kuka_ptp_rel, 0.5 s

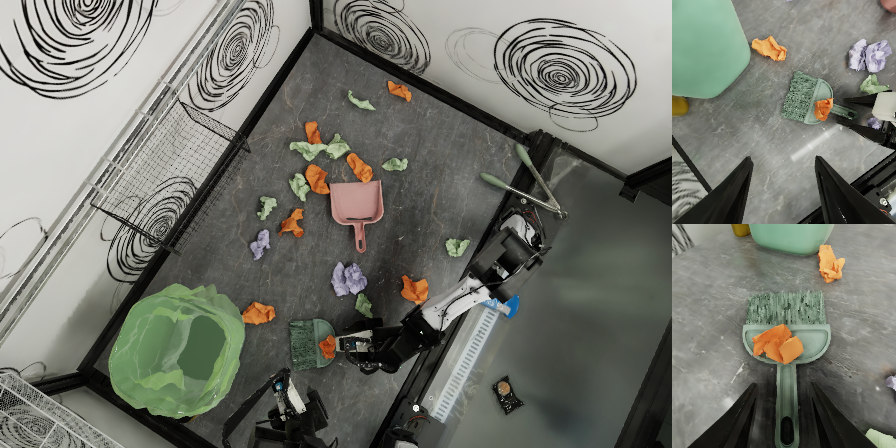R joints 73 123 68 8 27 27, 220 161 27, 61 45 -65, 59 -81 -1, 52. L joints 16 74 60 -60 21 49, 266 320 164, 33 -28 -90, -59 -81 4, 64. Camera 282 127 1224, 10 -17 -98, -86 -51 0

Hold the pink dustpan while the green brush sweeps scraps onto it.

R: PTP_REL {A1 0.07, A2 0.05, A3 0.06, A4 -0.09, A5 0.05, A6 0.05}
R: GRIP(52.3)
L: GRIP(63.5)
